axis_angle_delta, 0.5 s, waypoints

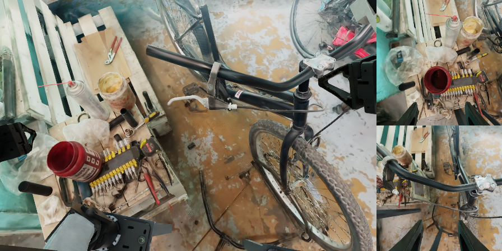R 302 -168 519, 48 43 -76, 56 -82 -12, 46. L 158 441 390, 50 27 -83, 45 -89 -2, 60. Camera 58 2 827, 38 14 -91, 18 -98 -8

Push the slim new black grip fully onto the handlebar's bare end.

right position: 2.1 9.7 -1.6; rotation: 0.30 -0.35 0.89 33.1; gripper: 4.6
left position: -7.1 14.4 -11.0; rotation: 0.49 -0.46 0.74 22.0; gripper: 5.9
